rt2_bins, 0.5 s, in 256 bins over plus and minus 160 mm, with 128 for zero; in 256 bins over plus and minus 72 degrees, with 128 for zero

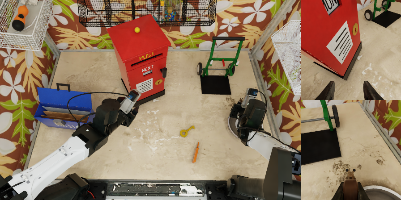R 369 -393 73, 79 -24 -56, -28 -96 2, 17. L 321 94 180, 75 -43 -50, -59 -77 -22, 45. Camera -5 10 855, 45 2 -89, 1 -100 -2

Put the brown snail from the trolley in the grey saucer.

0 65 82 105 128 126 138 221 128 128 128 128 128 128 131
